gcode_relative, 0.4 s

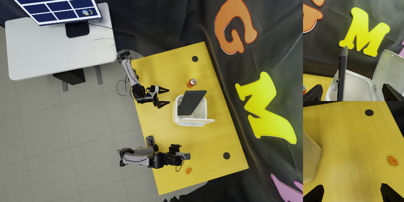R 194 -351 256, 69 -14 -71, -20 -98 0, 83. L 194 30 400, 96 -20 19, -26 -89 38, 85. Camera 59 -96 1330, 3 13 -99, 96 -27 0

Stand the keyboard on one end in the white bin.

T1 G91 G1 X0.0 Y0.0 Z0.0 A0.0 B0.0 C0.0 S82.9
T2 G91 G1 X0.3 Y-0.3 Z-0.2 A0.2 B0.0 C0.1 S85.0
